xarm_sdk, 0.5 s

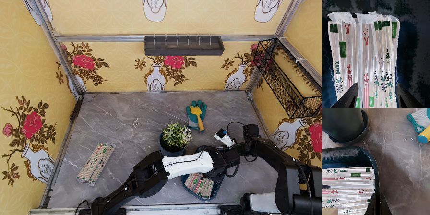R 264 -232 66, 31 61 -73, 79 -60 -16, 6. L 163 -175 42, 17 -14 -98, -56 -83 2, 61. Camera -137 62 882, 65 -2 -76, -3 -100 0
right.set_servo_cartesian([263.9, -232.2, 66.2, -167.4, -41.5, 44.3])
right.set_gripper_position(51)
left.set_servo_cartesian([163.0, -174.5, 42.3, 178.7, -12.6, -33.4])
left.set_gripper_position(561)

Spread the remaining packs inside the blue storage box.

right.set_servo_cartesian([260.3, -233.0, 63.4, -166.5, -39.8, 43.4])
right.set_gripper_position(0)
left.set_servo_cartesian([159.8, -174.0, 28.9, 178.4, -11.6, -33.4])
